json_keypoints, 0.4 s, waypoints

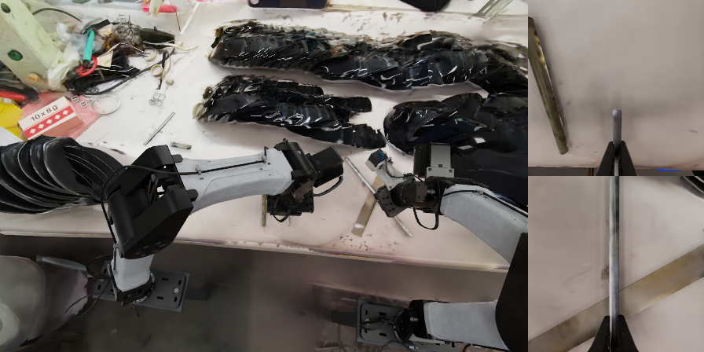R 301 -244 18, 30 25 -92, 64 -77 0, 9. L 223 -16 40, 1 -3 -100, 12 -99 3, 6. Camera -1 3 733, 40 7 -91, 15 -99 -1
{"right": {"points": [265.2, -274.6, 128.9, 291.6, -233.3, 18.4, 310.0, -255.4, 18.3]}, "left": {"points": [221.4, -13.0, 159.5, 224.4, -29.0, 39.9, 221.3, -3.6, 39.2]}}

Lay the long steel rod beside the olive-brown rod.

{"right": {"points": [266.3, -276.2, 141.7, 296.6, -238.6, 31.4, 309.3, -254.0, 31.4]}, "left": {"points": [221.1, -12.6, 133.5, 222.3, -23.1, 13.5, 219.8, -3.2, 13.4]}}
